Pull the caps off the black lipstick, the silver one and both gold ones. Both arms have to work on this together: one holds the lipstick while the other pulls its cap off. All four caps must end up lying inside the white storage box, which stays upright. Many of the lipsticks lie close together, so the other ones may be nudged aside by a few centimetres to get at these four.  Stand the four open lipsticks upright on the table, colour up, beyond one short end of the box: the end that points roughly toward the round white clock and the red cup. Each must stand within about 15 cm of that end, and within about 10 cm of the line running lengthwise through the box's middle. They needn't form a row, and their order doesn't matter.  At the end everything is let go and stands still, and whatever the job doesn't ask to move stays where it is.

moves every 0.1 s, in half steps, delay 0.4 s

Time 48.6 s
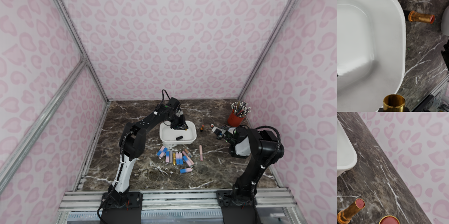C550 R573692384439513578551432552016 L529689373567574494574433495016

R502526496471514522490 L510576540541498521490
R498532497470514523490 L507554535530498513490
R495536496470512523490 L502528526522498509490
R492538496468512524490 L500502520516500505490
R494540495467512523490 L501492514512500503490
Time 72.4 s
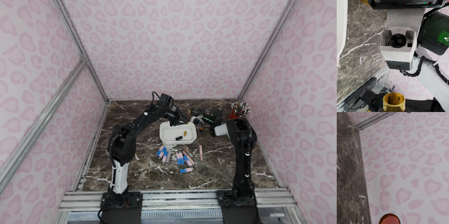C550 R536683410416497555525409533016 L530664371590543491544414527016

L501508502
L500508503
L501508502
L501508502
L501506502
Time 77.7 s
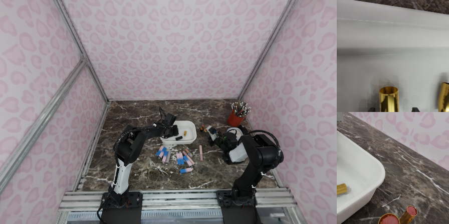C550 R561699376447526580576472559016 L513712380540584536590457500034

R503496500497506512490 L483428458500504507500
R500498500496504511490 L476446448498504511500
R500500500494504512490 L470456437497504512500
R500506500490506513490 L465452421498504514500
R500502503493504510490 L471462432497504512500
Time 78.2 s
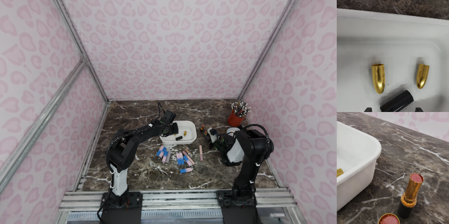C550 R562708375450532580582488556016 L511698376540583538591458496039

R500502503496504508490 L467472430497502512500
R500506503495502506490 L464486422496502515500
R498508501495502506490 L457488407496502518500
R498500504 L466486425495502514500
R496502505 L466486428498500514500
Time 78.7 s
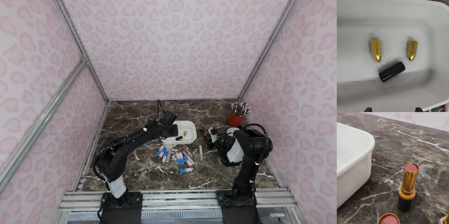C550 R563710375451534580585496553016 L509687366538584539592462492039

R496504505 L462496423498500517500
R498500507 L460506427495498516500
R498500507506498501490 L463504428496500518500
R498508504 L462504433497498520500
R497508502 L462512433498500521500
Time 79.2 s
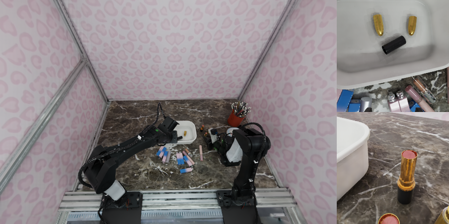C550 R563714375452537579586501552016 L506683352534586539594469486039

R498508497 L463514435500500523500
R497510492 L463514448501500524500
R497510492 L463514458501500524500
R497508492 L463516465501500524500
R497508492 L463516471501500524500
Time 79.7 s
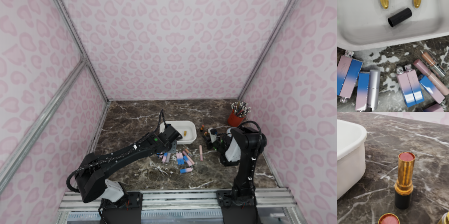C550 R563714377451533581586499552016 L503683339528588539596478481039

R497508492 L466512478500498520500
R500508493 L468512481500498517500
R500508493 L471514482500498517500
R500508493 L473514480499498516500
R498508494 L471518482499498516500
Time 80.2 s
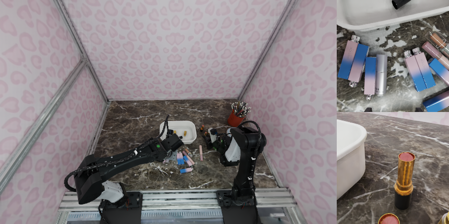C550 R563714377451533581586499552016 L501684332519590540596490475039

R500508493 L471524484498496514500
R500508493 L472524486498496514500
R500508493 L476518488497496512500
R498508494 L480514493497494510500
R498508494 L480512493496494508500
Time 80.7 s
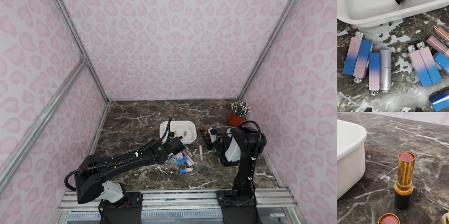C550 R563714377451533581586499552016 L500685330515590541596496473039

R499506496 L478514494496494508500
R500506497 L480514493496494508500
R500506497 L480514493496494508500
R498506497 L481512494496496508500
R500504497 L486508495498498507500
L490506497
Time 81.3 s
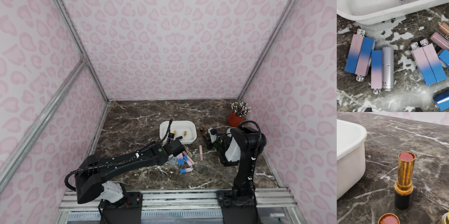C550 R563714377451533581586499552016 L500686329514590542596498473039

L494504499
hold
hold
hold
hold
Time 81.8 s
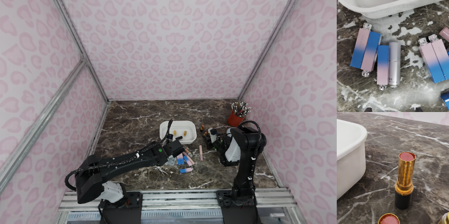C550 R563714377451533581585499552016 L497688328509591540597501474039

R499500498500500500519 L505508516500500500467
R500498500500500500519 L507516532500500500467
R500496500500500500516 L513532553500502497483
R504492505 L517542570501504494500
R505492506 L521530554501506492500
R514482492 L527536545501510492505
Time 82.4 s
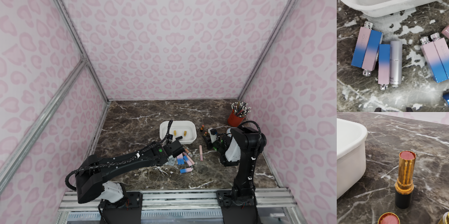C550 R563715376450534580585500553025 L497689329508591540597502475012

R523472478504506502500 L530538543503510490505
R521472482504506502500 L525530534503508490500
R521462484510504503500 L523532530501508492500
R517458490510502503500 L525528526502508489500
R519452488512502503500 L524530525502508489500
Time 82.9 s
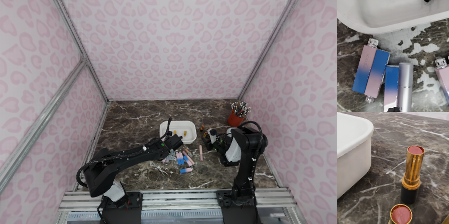C550 R563715373450537578584500554034 L497698339506592540597504476001

R517448490514500502500 L519534518501506492500
R512444499518500501500 L520526513501506492500
R509442506523498500500 L520520513503504490500
R504442515526498501500 L518512511503504490500
R504438519528498501500 L516510511501504492500
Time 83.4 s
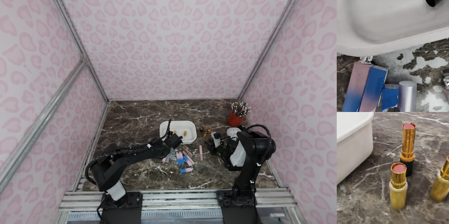C550 R567715366451542577586505552034 L497705343506592539597504475001

R506436521528498501500 L517508510501504492500
R506434521530498500500 L514508509500504493500
R506432521530498500500 L512506506500504493500
R506432521532498499500 L512502506500504493500
R506432521530498497500 L511500504500504493500
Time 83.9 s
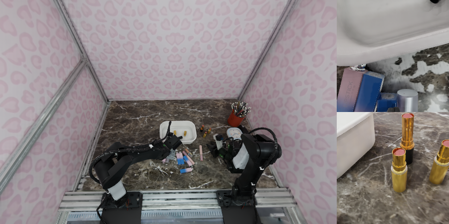C550 R569715361451544575586507551034 L498709344508591540597503474001

R504434525530498497500 L512500503501504494500
R502438529530498497500 L512500503501504494500
R500442530530498500500 L510500503
R500444530530498500500 L507500502
R501442532530498500500
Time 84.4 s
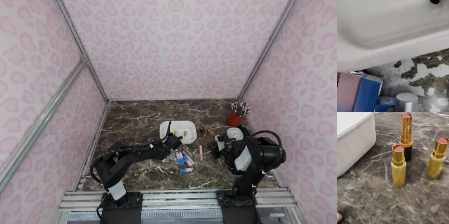C550 R571713359451544575586508551034 L498710344508591540596503474001

R501442532530498500500
R501444532529500498500
R501446532529500498500
R502450529526500498500
R504458525522500499500
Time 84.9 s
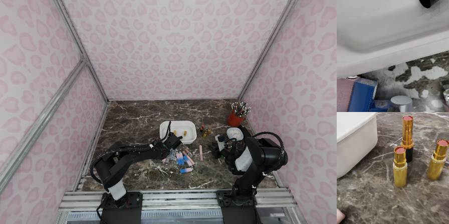C550 R570713359451544575585508551034 L500710345511591540596500472001

R500470517516500498500
R499482508510500500500
R500492503
hold
R502506499
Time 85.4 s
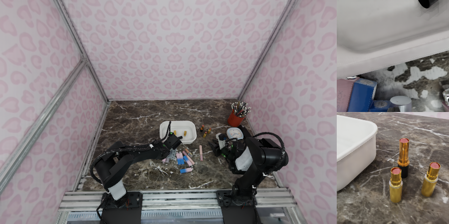C550 R571708362451537579585502552034 L500710345511591540596500472001

R500508497
R500508497
R500508497
R500508497
R500508497
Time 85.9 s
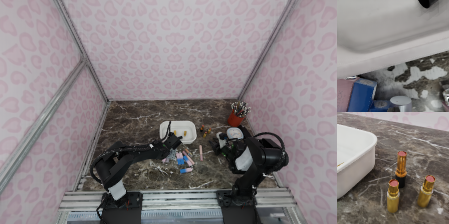C550 R571705363451533581585500552034 L500710345511591540596500472001

R500508497
R500506497
R499504498
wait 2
L498504497
L497508492
L504508492500500500507
L512506489497500500507
L518506487497500500510
L520508487497500500507
L523510488496500501513
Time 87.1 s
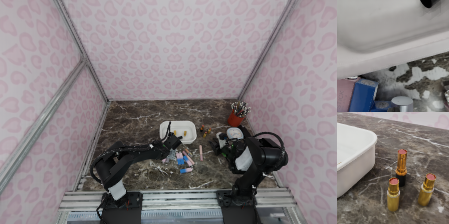C550 R571706363451533580585500552034 L499710345511591541596501472002

L522512486496500501509
L520518487494500499512
L516522485494500499508
L515528484492500499509
L512532483491500502505
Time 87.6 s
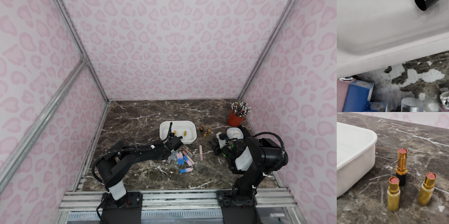C550 R571706363451534580585500552034 L502711345510590543596502473021

L508536481490500500500
L505540476487502502500
L501542472484502502500
L497544467482504503500
L495542464481504504500
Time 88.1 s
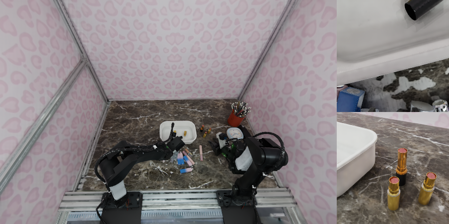C550 R571706363451534580585500552034 L504711347511588546597502474032

L497522472488502501500
L501510482492502499500
L501510482493502500500
L501510482493502500500
L501510482493502500500
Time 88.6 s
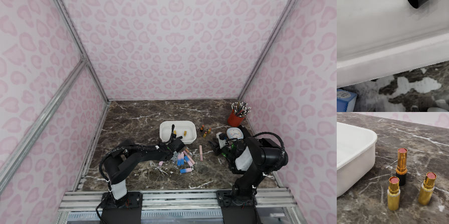C550 R571706363451534580585500552034 L504715345510589544597502474033

L501510482493502500500
L501510482493502500500
R504480499499506498510 L499494486493502500500
R508462501496512498510 L496478491493502500500
R521432504496518498505 L496458488493502500500
R530426503492522499500 L499438488494502499500
R542436506483524500500 L504412479499502498506
R552448506476526501500 L515386474504502495506
R555466503473528500500 L519388463505502494500
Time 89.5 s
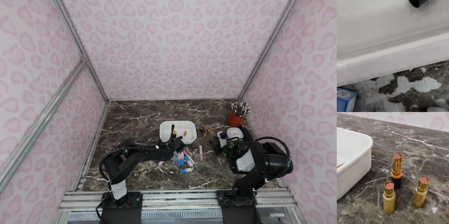C550 R572701363454533583587499549043 L504715345510590542597502474033

R553474500473528500500 L515402456505500494500
R544482499476526501500 L503428458505496496500
R540478500480526500500 L499442463504494499500
R537474502484528499500 L502446473508494497500
R532470503489528498500 L507446482509494496500
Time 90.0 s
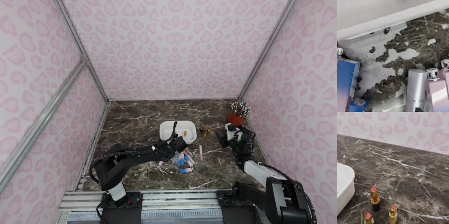C550 R580683366467533588593498536043 L505703337511592538595501470038

R529470506492530499500 L507448490510494493500
R524470505493528498500 L508450494511494492500
R515474504496520498500 L508454501511494492500
R516470505499520498500 L510458503511496492500
R516468505502518499500 L510462503511496492500
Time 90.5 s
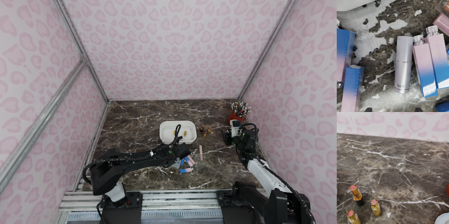C550 R587680366482543588598501520043 L505699328509593535595503469038

R512464506503516498500 L510462503511496492500
R513460508506514498500 L510468503511496492500
R513458508506510498500 L508474507511496492500
R512458509506508498500 L506478508510496493500
R506462508506506498500 L506478511510496493500
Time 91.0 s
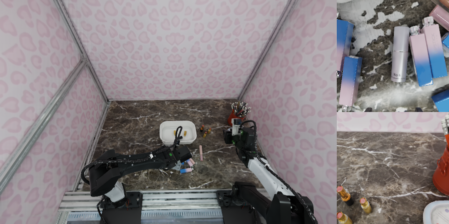C550 R590679366493549587600501507043 L505698324508593536595503470038

R505466506507504500500 L506476511510496493500
R502470506507502500500 L507476512510496493500
R500470507507500500500 L507476512510498493500
R500468507509500498500 L505474514510498493500
R500470507509500498500 L505474514510498493500
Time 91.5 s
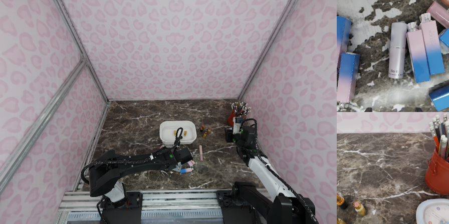C550 R592677367498550587600500502043 L506698323509593536595503470038

R501480504506500498500 L506476511510498493500
R500490503 L507482510508498494500
R498496501 L505490506505500496500
L505496504
L503498500
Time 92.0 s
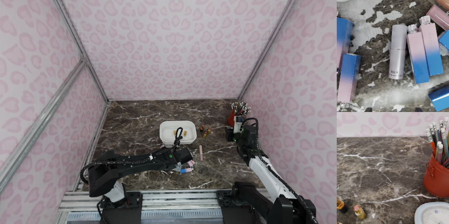C550 R592674367499547588600500501043 L506696324510592538596502471038

hold
hold
hold
L501512504500502500492
L500524510500504500492
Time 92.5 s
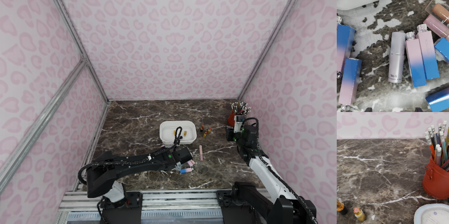C550 R592674367499547588600500501043 L506695325511591540596501471038

L499546516500508500495
L498564517498512501500
L499576518497514502500
L506582518496516501500
L510576513496512501500
L512566509496510498500
L512552506496506498500
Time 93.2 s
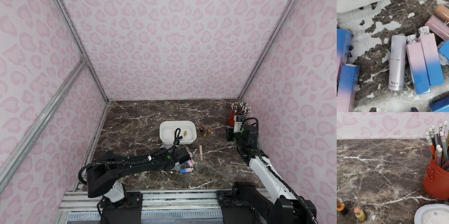C550 R592673367499547588600500501043 L506700327513590541595501469031

L508544504496504498500
L505536506
L502532509496504501500
L496526515494504502500
L493524520494504502500
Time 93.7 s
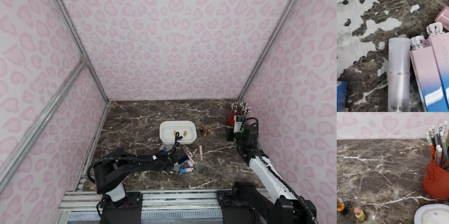C550 R592673367499547588600500501043 L507711329515590541594501465031

L492522526492504503500
L496520531492504503500
L504518535494504502500
L513512538496504501500
L517510535496506501500
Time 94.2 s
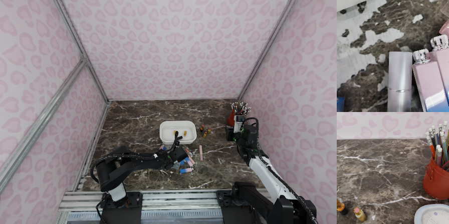C550 R592673367499547588600500501043 L507712333515590541594500465031

L517510530494506499500
L513512520494506499500
L511512514494504499500
L512514513496504501500
L512514513496504501500
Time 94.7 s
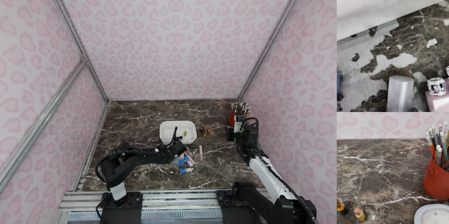C550 R592673367499547588600500501043 L507713340514590541594501465031

L510514513496504501500
L507516510494504499500
L504520505494502499500
L502524499494502499500
L502524499494502499500
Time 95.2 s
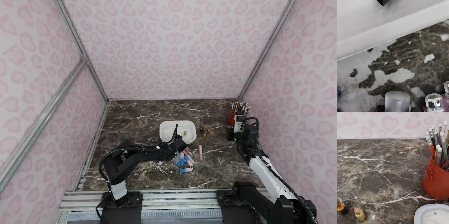C550 R592673367499547588600500501043 L508713343514590541593501464031

L500522497494502499500
L498524494494502502500
L495524494492502503500
L495524494492502503500
L495524494492502503500
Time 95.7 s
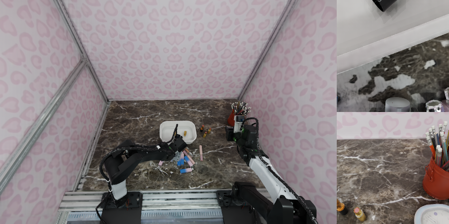C550 R592673367499547588600500501043 L509713344515590541593501464031

L495520494494502502500
L496512495
L498510497
L495510496
L494508495
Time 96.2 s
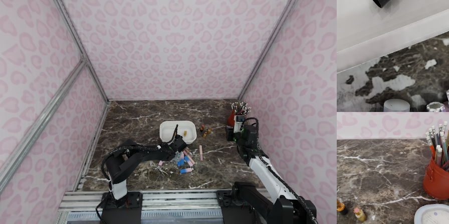C550 R592673367499547588600500501043 L509715344515590540593500464031

L494508495
L494508495
L494508495
R490494497498494507500 L494508495497500502469
R481488492495488514500 L495508496497500502469
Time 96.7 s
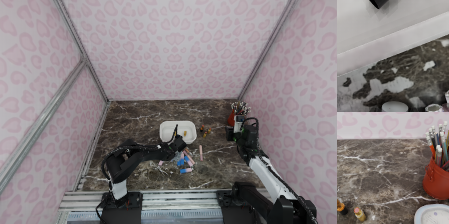C550 R592673367499547588600500501043 L509715344516590540593499464031

R461490482494480522500 L493508498496500505480
R444500472492474529500 L493506498498500504480
R432516466487470535500 L494492499498500504480
R427526463483468538500 L493476500
R427532463481468537500 L495448504497504492490
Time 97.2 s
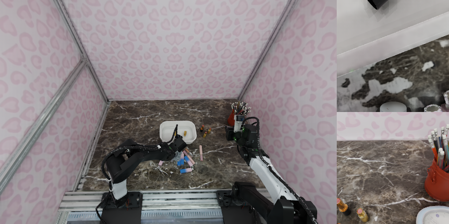C550 R590671368496546589600501504043 L509715344517590540593499463020

R424534459481468537500 L499418506496510481490
R439536466483474530500 L505416506499510478490
R439540463483474530500 L518396514503514468490
R437542463481472532500 L525392516504518459490
R446538468482476526500 L523406518503514465490
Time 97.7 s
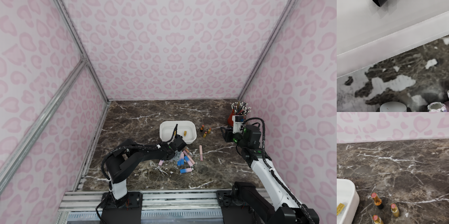C550 R580669364474545586596518520043 L508715344516591537593499463020

R443532468486474528500 L528398524505516461490
R439530469486474531500 L535392526505520456490
R448532471486478525500 L535400523505518461490
R444530472485476526500 L542382539509518456490
R441528472486474528500 L550372543510520450490
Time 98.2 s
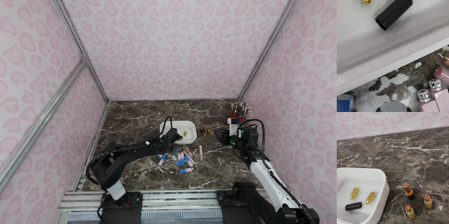C550 R571671359456544578589533531043 L507703347532589534590484459020

R449528476486478525500 L546384538511518454490
R445530474486476528500 L545382543512518453490
R442524473487474530500 L554378545511522449490
R451522475489476526500 L551384544513518455490
R445520474488474527500 L552390549514518449490
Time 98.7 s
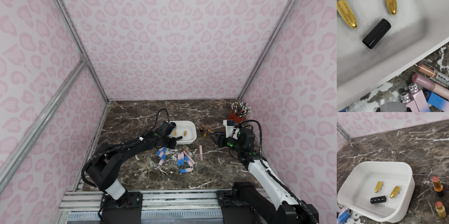C550 R560674356439540568578547542043 L509692353552581527581464454020

R439516476488472531500 L554400542511522449490
R434520475487468535500 L555402543511524442490
R438518477487468535500 L558398547513526438490
R447506480489468536500 L558398537516526435490
R453496481492466536500 L560398530515526434490
